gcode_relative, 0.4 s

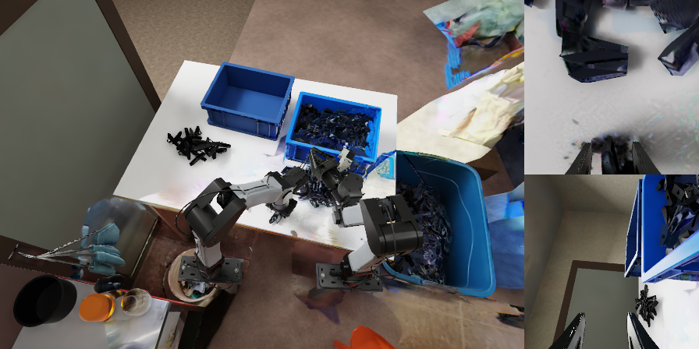R 364 -96 177, 83 55 8, 9 2 -100, 38. L 225 1 14, 11 -7 -99, -53 -85 0, 37. Camera -133 43 959, 46 3 -89, 5 -100 -1

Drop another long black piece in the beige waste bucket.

T1 G91 G1 X0.0 Y0.0 Z0.0 A0.0 B0.0 C0.0 S38.4
T2 G91 G1 X0.7 Y-0.4 Z2.0 A-0.4 B-0.1 C0.0 S22.8
